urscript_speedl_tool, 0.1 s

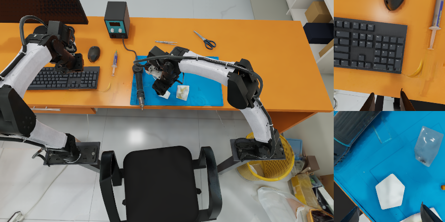R -9 780 478, -18 97 13, 58 0 81, 73. L -375 688 509, -4 94 33, 99 0 14, 29. Camera 841, 1 91 42, 100 -1 0

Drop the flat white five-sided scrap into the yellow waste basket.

speedl(in_tool([-0.016, -0.002, 0.055, 0.00, -0.01, 0.03]), a=5) # right
rq_move(51) # right
speedl(in_tool([0.000, 0.000, 0.000, 0.00, 0.00, 0.00]), a=5) # left
rq_move(171) # left
